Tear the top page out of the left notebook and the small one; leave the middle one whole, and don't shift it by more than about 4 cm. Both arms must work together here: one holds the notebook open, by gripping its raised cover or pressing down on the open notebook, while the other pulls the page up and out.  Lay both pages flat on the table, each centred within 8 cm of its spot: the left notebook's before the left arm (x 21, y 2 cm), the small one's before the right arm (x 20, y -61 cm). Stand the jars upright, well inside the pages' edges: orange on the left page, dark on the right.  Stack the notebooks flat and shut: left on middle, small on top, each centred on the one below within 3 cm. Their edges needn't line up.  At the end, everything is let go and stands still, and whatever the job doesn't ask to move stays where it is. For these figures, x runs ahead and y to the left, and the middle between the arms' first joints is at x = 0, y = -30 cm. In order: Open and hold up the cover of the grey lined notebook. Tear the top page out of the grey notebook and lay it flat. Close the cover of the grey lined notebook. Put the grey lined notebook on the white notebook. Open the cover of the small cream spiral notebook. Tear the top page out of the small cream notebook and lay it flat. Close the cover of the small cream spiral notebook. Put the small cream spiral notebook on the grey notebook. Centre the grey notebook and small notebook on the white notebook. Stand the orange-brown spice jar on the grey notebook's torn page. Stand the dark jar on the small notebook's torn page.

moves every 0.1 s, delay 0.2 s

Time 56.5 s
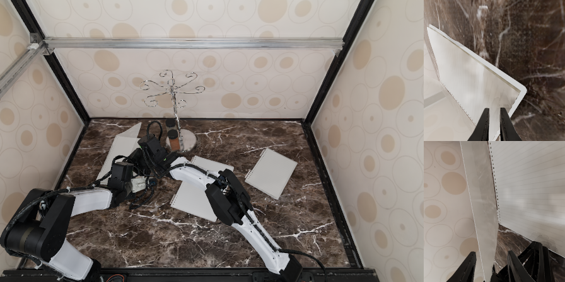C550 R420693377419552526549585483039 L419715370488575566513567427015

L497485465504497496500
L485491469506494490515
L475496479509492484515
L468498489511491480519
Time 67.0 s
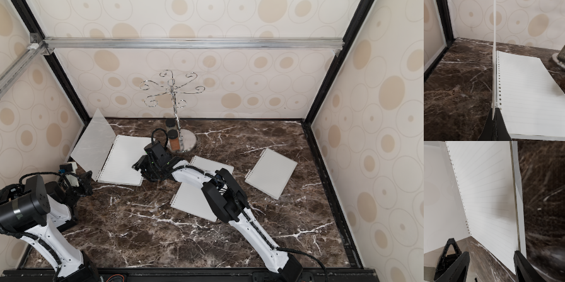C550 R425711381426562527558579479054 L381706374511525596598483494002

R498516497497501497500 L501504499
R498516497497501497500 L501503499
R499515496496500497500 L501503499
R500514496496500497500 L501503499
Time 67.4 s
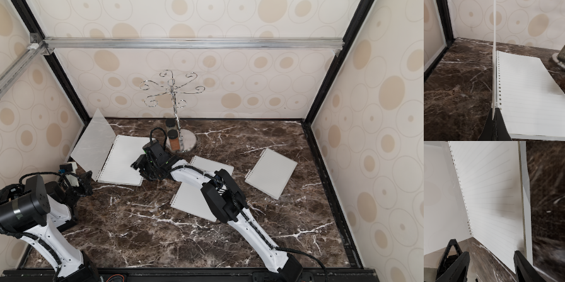C550 R424711382426562528558579480054 L381706374511525596598483494002

R500513496496500497493 L501503499
R501514496496500497493 L501503499
R501514496497500498488 L501504499
R501514495497500498492 L501503499
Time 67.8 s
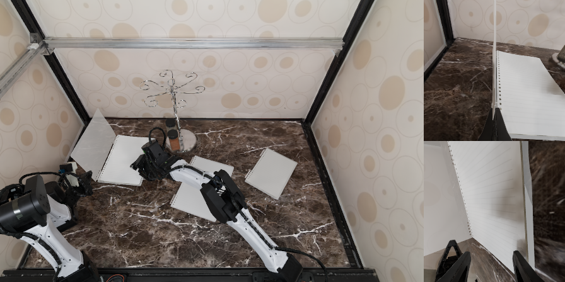C550 R423711382427562527559578479048 L381706374511525596598483494002

R500510496497500498488 L501503499
R500507496498500499491 L501503499
R500504498499501499495 L501503499
L501503499
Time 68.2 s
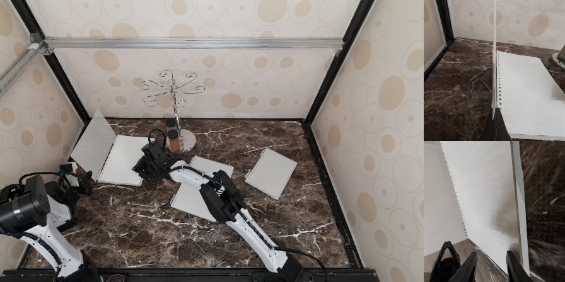C550 R424715381428565526561576478032 L381706374511525596598483494002

R501497500 L501503499
R503495499 L501503499
R506494498 L501503499
R509492497 L501503499
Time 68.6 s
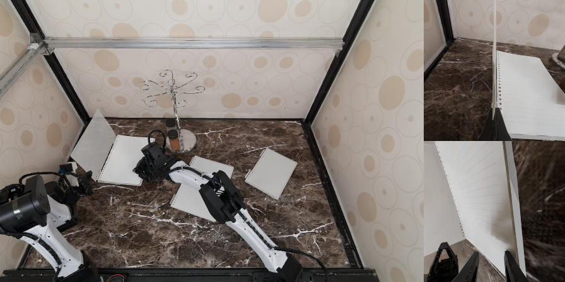C550 R424715381428565526560576477032 L381706374511525596598483494002

R512491495 L500503499
R515490495 L501503499
R515489496 L501503499
R513489498 L501503499
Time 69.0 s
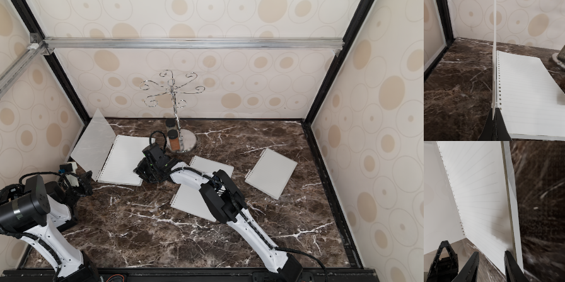C550 R425715380428564526560577477032 L381706374511525596598482494002

R513489499500500500524 L501503499
R514489499500500500524 L501503499
R516492498500500499513 L501503499
R515493498 L501503499
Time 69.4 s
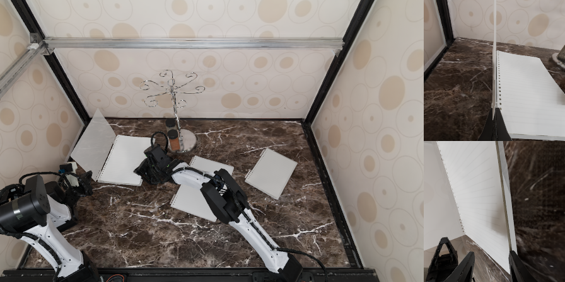C550 R427714378427564526559577478055 L381706374511525596598482494002

R512493499 L501504499
R510493501 L501503499
R509494502 L501503499
R509493502 L501503499
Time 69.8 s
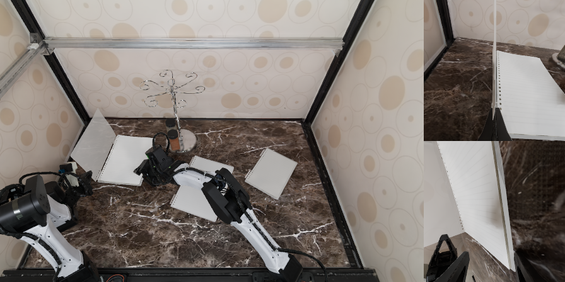C550 R428714377427564526559577478055 L381706374511525596598482494002

R509494502 L501503499
R508494502 L501503499
R506494503 L500503499
R503494502 L501503499
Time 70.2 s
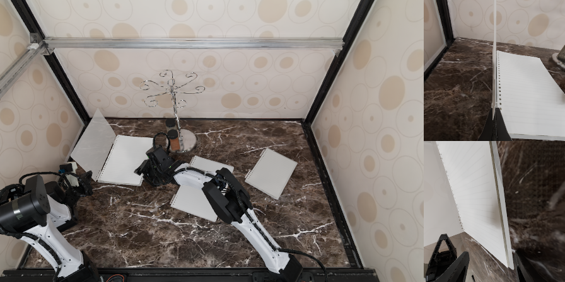C550 R429714377428565525560576477055 L381706374511525596598482494002

R501494501 L501503499
R499493501 L501503499
R498493501 L501503499
R497493501 L501503499
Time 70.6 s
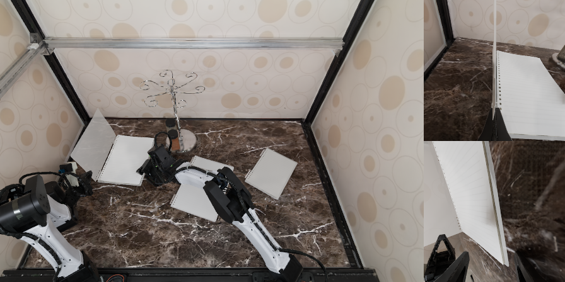C550 R431714377429566525562575477055 L381706374511525596598482494002

R497494502 L501503499
R497494502 L501503499
R497494502 L501503499
R497494502 L501503499
R497494502 L501503499
R493496503 L501503499
R490497505 L501503499
R489498505 L501503499
R491508504 L501503499
R494523501497500498500 L501503499
R496531500496500496500 L501503499
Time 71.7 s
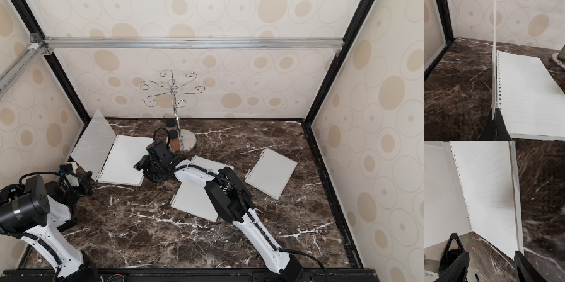C550 R428707380426561528558579480055 L381706374511525596598482494002

R496538499495500495500 L501503499
R496542498494500495500 L501503499
R498541497494500495500 L501503499
R499538496495500495500 L501503499
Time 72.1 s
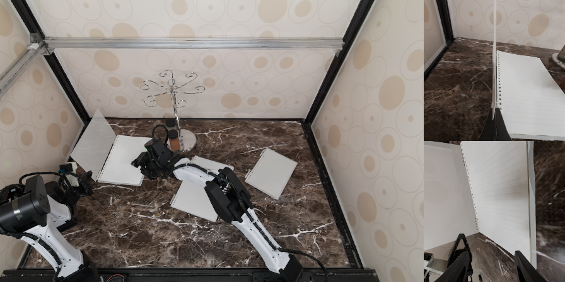C550 R426706381425560528557580481055 L381706374511525596598482494002

R500534496495500496500 L501503499
R499532496495500496500 L500503499
R499532496496500496500 L501503499
R499532496496500496500 L501503499
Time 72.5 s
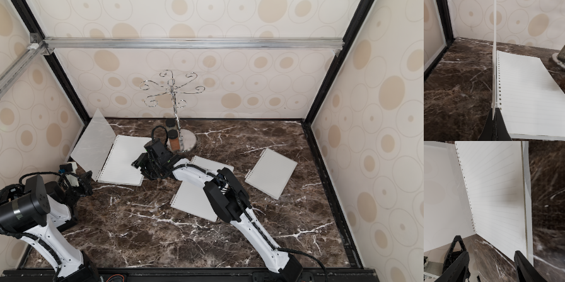C550 R426707381426561528557579480055 L381706374511525596598482494002

R501531495495500496500 L501503499
R500522496496500497500 L501503499
R499508497 L501503499
R500505497 L501503499
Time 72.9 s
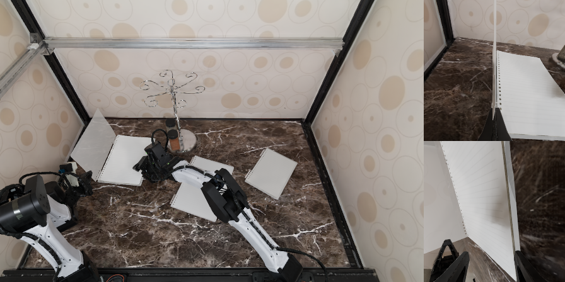C550 R426714381427563526560577478055 L381706374511525596598482494002

R500505497 L501503499
R500505497 L500503499
R500504497 L501503499
R500504497 L501503499
R501505497 L501503499
R501504498 L500503499
R501504498 L500503499
R501504498 L501503499
R501504498 L501503499
R501504498 L501503499
R501504499 L501503499
R501504498 L501503499
R499504499 L501503499
R498503500 L501503499
R496503500 L501503499
R495502501 L501503499
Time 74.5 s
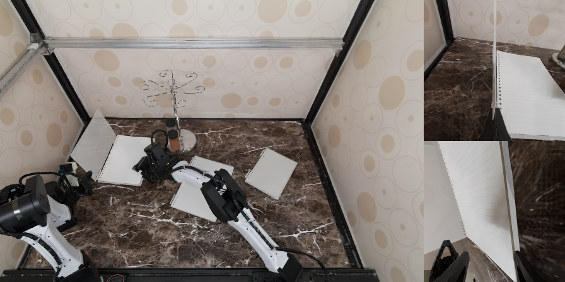C550 R426714381427564526560577477055 L381706374511525596598482494002

R496502501 L501503499
R496502501 L501503499
R496502501 L501503499
R496502501 L501503499
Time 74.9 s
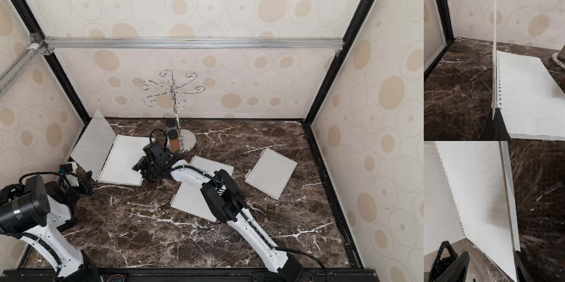C550 R425714381428565525561576476055 L381706374511525596598482494002

R496502501 L501503499
R496502501 L501503499
R496502501 L501503499
R496502501 L501503499
R496502500 L501503499
R496502501 L501503499
R496502501 L501503499
R496502501 L501503499
R496502501 L500503499
R496502501502500502494 L501503499
R495502501502500502494 L501503499
R494501501502500502491 L501503499
R493500502502500502494 L501503499
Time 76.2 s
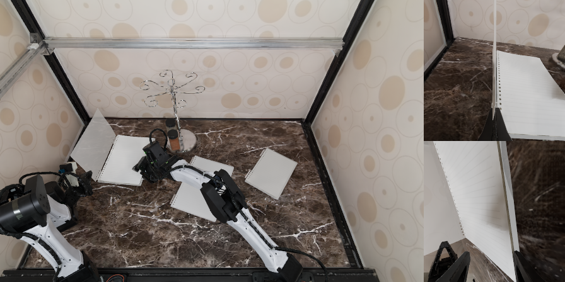C550 R426715381429566525562575476050 L381706374511525596598482494002

R492499502502500503490 L501503499
R492498502503499503493 L501503499
R491497503503499504500 L501504499
R491495503503499504500 L501503499
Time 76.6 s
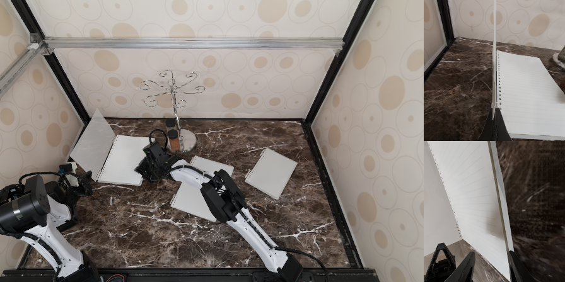C550 R426716381431568525563574475038 L381706374510526596598482494002

R491495503503499504500 L501503499
R491495502503499504500 L502503499
R491495502503499505500 L502503499
R491495502503499505500 L502503499
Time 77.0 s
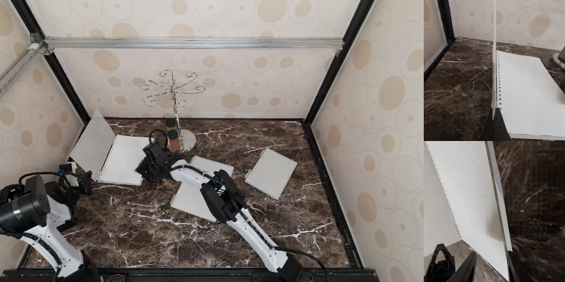C550 R426716381431568525563573475038 L381706374510526596598482494002

R491495502504499505500 L502503499
R491495502504499505500 L502503499
R491495502504499505500 L502503499
R491495502503499505500 L502503499
R491495502503499505500 L502503499
R491495502503499505500 L502503499
R491495502504499504500 L502503499
R491494502504499505500 L502503499
R491493502504499505500 L502503499
R491492502503499505500 L502503499
R492491502503499505500 L502503499
R492490502504499505500 L502503499
R492489502504499505500 L502503499
R492490502504499505500 L502503499
R492490502503499505500 L502503499
R492490502503499505500 L502503499
R492489502503499505500 L502503499
R492489502504499505500 L502503499
R492489502504499505500 L502503499
R492490502504499505500 L502503499
R492490502503499505500 L502503499
R492490502503499505500 L502503499
R492489502503499505500 L502503499
R492489502504499505500 L502503499
R492490502504499505500 L502503499
R492490502504499505500 L502503499
R492488502503499505500 L502503499
R492487502503499505500 L502503499
R492486502503499505500 L502503499
R492484502504499505500 L502503499
R492483502504499505500 L502503499
R493482502504499505500 L502503499
R493482502503499505500 L502503499
R493482502503499505500 L502503499
R493482502503499505500 L502503499
R493482502504499504500 L502503499
R493482502504499505500 L502503499
R493482502503499505500 L502503499
R493482502503499504500 L502503499
R493483502503499504500 L502503499
R493483502503499504500 L502503499
R493483502503499504500 L502503499
R493483502503499504500 L502503499
R493484502503499504500 L502503499
R494484502503500504500 L502503499
R494485502503500504500 L502503499
R494485502503500504500 L502503499
R494486502503499504500 L502503499
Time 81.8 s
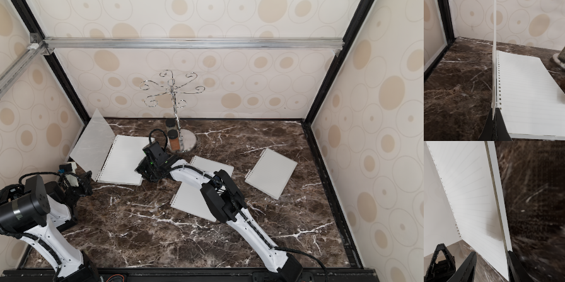C550 R426716381431568525563574475038 L381706374510526596598482494002

R494486502503499504500 L502503499
R494486502503500504500 L502503499
R495487501503500504500 L502503499
R495488501502500503500 L503503499
R497490500 L504503499
R498492499 L505503499
R498493499 L505503499
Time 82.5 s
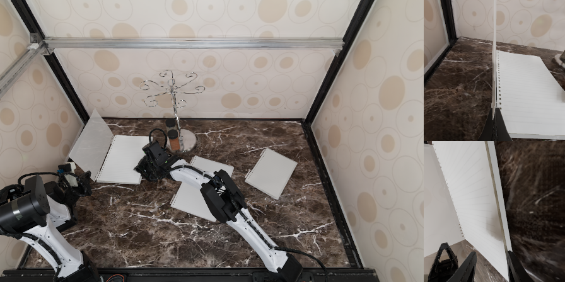C550 R425714382429566526561575476038 L380706374509526596598482496002

R499495499 L506503499
R499499499 L506503499
R500503498 L507503500
R501505498 L507503500
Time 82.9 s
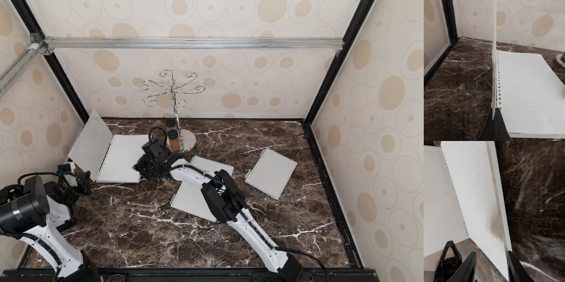C550 R425711382428564527560577477038 L379706374508526596598482496002

R501505498 L507503499
R501505498 L507503499
R501506498 L507503499
R501506498 L507503500
R501506498 L507503499
R501506498 L507503499
R501506498 L507503499500503500498
R501506498 L507503499500503500498
R501506498 L507503499500503500498
R501506498 L507503499500503500498
R501507498 L507503499500503500498
R501507498499499499507 L507503499500503500498
R501507498499499499507 L507503499500503500498
R501507497 L507503499500503500498
R502509497498499498500 L507503499
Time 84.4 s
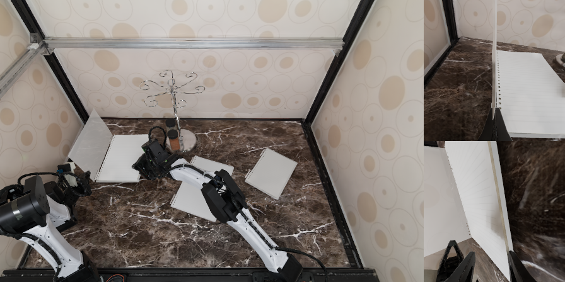C550 R424710382428563528559578478045 L379706374508526596598482497002

R502508497498499498500 L507503499500503500498
R502508497498499498500 L507503500500503500498
R502508497 L507503499
R502508497 L507503499500503500498
R502508497 L507503499500503500498
R502508497 L507503500500503500498
R502508497 L507503499500503500498
R502508497498500498508 L507503499500503500498
R502508498498500498508 L507503500500503500498
R503508498 L507503499
R507510502498502496500 L506503500
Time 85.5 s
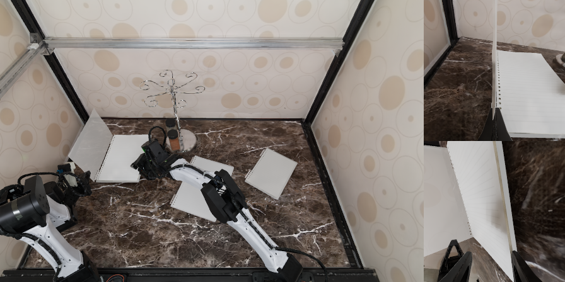C550 R423709381426562526558579479052 L379706374508526596598482496002

R516514512499505495500 L507503500
R518514516499506494500 L506503500
R518514516499506494500 L506503500
R515514512499505495500 L506503500
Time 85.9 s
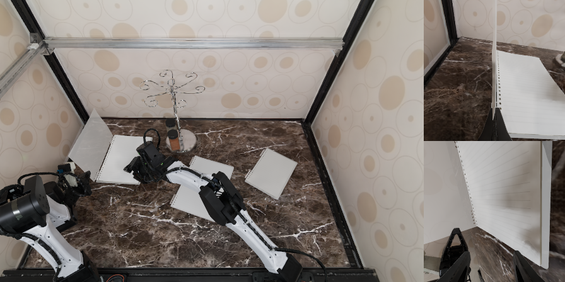C550 R420708377424561522558579481053 L379706374508526596598482496002

R509511506499503496500 L506503500
R503509499 L506503500
R500508497 L506503500
R500506497 L506503500
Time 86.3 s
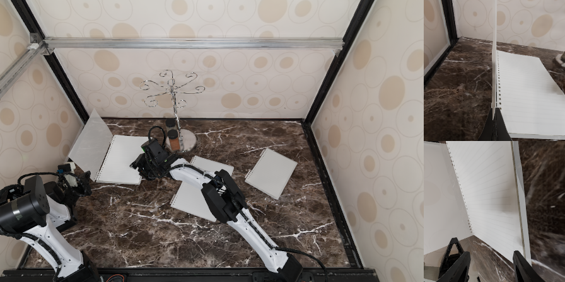C550 R424710381427564526559577477053 L379706374508526596598482496002

R499505498 L506502500
R499505498 L506502500
R499505498 L506503500
R499504498 L506502500
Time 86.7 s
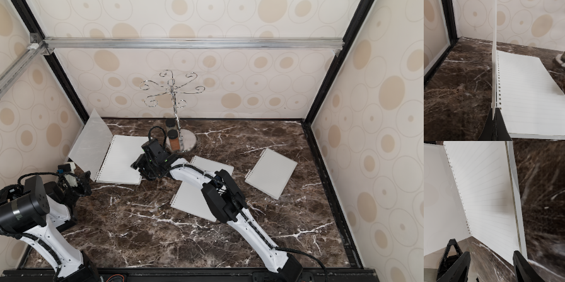C550 R424711381428564526560577477053 L379706374508526596598482496002

R499504498 L506502500
R499504498 L506502500
R499504498 L506502500
R499504498 L505502500
R499502498 L505502500
L506502500
L506502500
L506502500
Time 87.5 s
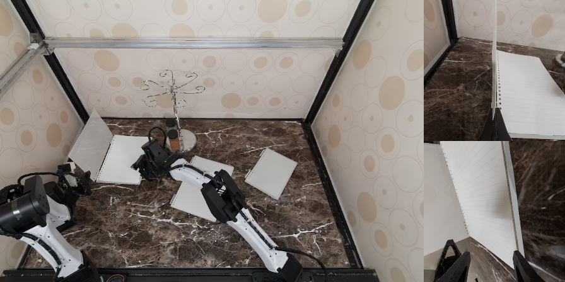C550 R424712381428565525560576477053 L379706374508526596598482496002

L505502501
L505502500
R499498501 L506502500
R499498501 L506503500
R499498501 L506502500
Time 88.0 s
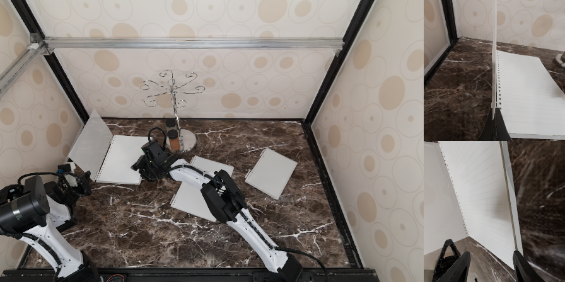C550 R424712381428565525561576477053 L379706374508526596598482496002

R500501502501498501505 L506502500
R501504502501496501505 L506502500
R501505502501496501500 L506502500
R501508502 L505502501
R500510503 L505502500
R501507503 L506502500
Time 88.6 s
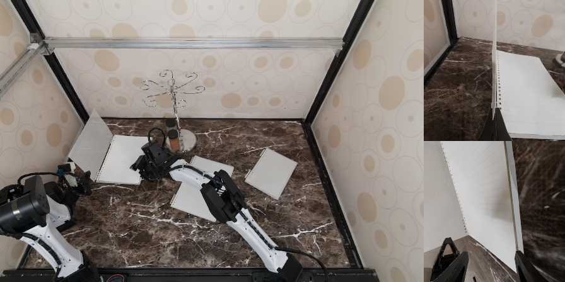C550 R424713380427564524561577480057 L379706374508526596598482496002

R500504504 L506503500
R499503504 L506502500
R497503505 L506502500
R497503506 L506502500
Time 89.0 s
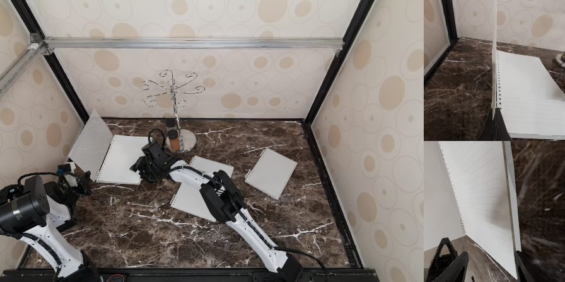C550 R424714380427564524561577480057 L379706374508526596598482496002

R497503506 L505502500
R497503506 L506502500
R497503506 L506502500
R497503506 L506502500
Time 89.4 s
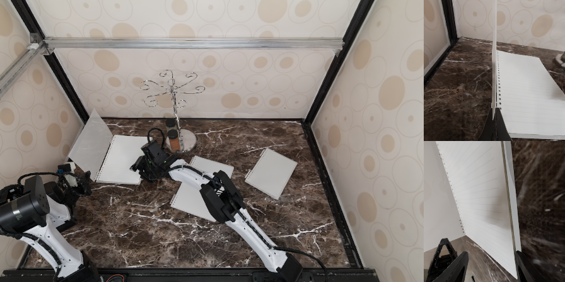C550 R423714380428565522562576479057 L379706374508526596598482496002

R497503506 L505502500
R497503506 L505502500
R497503506 L506502500
R497503506 L506502500
R497503506 L506502500
R497503506 L506502500
R497503506 L506502500
R497503506 L505502500
R497503506 L505502501
R497503506 L503501500500502500530
R497503506 L500501500500502500530
R499502504 L494494502502502502521
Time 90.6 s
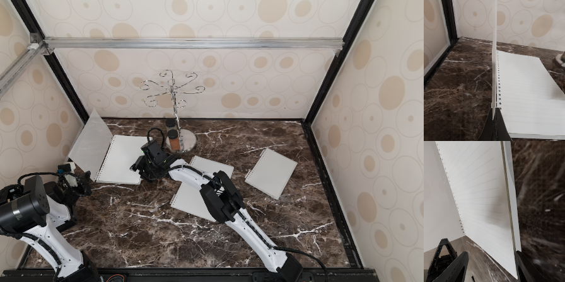C550 R423714381427565523562576480057 L380708373510528595598480496011

R502503501 L481466514513500509500
R504503500 L478457519517499512500
R504503500 L477457519517498513500
R503503499498501498494 L477457519517497513500
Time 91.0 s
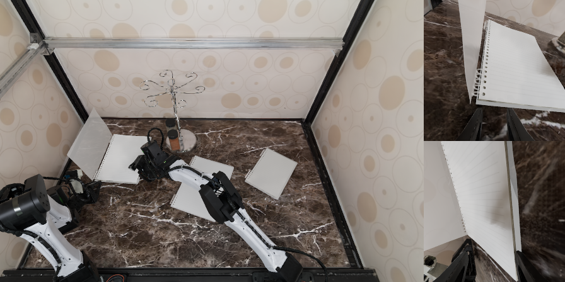C550 R422714382426563524560578481057 L385717369518539590595468494031

R503502499498501498494 L477457519517496514500
R502501499498501498490 L476458519517496514500
R502500500498501499493 L476457519517496514500
R500499500499500499490 L477458519517496513500
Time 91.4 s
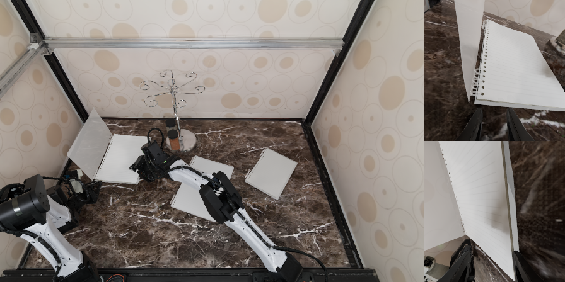C550 R422715382426564523561577480049 L386717369519539590595468494031

R500497500500500500493 L480460517517497513500
R499496500500500501490 L486468513514498511500
R498495501501500501493 L491475509512498509500
R498495501501500501490 L493480507510499508500
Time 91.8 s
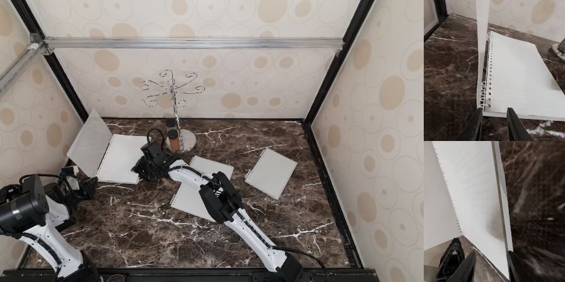C550 R423716381427565522562576479036 L381712372515535593596474494031

R498494501501500501493 L495483506508500506500
R498494502 L497487504506500504500
R497494503 L498490503505500503500
R497494502 L499494502503500502500
